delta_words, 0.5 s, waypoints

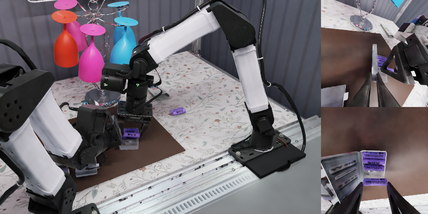R -86 574 766, -15 99 7, 99 14 6, 50. L -146 561 735, 15 44 88, 91 -40 5, 10. Camera 621, 0 54 84, 100 0 0

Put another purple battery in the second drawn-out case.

R left 4 up 5 tipleft 1 close 6 L right 0 tipaway 0 close 5
